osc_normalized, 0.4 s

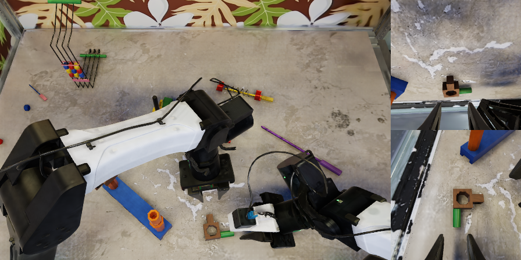R 119 -100 51, -8 69 -72, 99 13 1, 27. L 183 -28 78, -30 -13 -94, 14 -99 9, 32. Camera -6 -5 720, 48 1 -88, 1 -100 -1

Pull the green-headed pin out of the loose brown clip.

[0.001, 0.003, 0.003, 0.008, -0.004, 0.004, 0.41, -0.039, -0.030, -0.051, 0.014, 0.005, 0.002, 0.32]
